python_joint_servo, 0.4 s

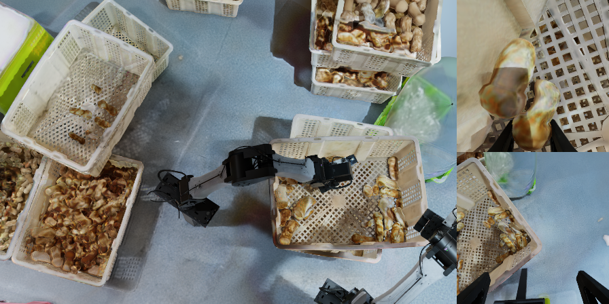R joints -13 77 98 -84 -5 -11, 279 -362 679, 46 -2 -89, -3 -100 1, 94. L joints -50 126 82 -27 -14 -17, 336 -28 361, 40 -9 -91, -48 -87 -12, 37. Camera -241 -17 2209, 24 16 -96, 56 -83 0
right.servo_j([-0.234, 1.352, 1.710, -1.458, -0.085, -0.190])
right.gripper.move(0.094)
left.servo_j([-0.874, 2.195, 1.436, -0.466, -0.249, -0.304])
left.gripper.move(0.037)

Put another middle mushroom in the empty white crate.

right.gripper.move(0.095)
left.servo_j([-0.890, 2.051, 1.539, -0.713, -0.265, -0.348])
left.gripper.move(0.035)
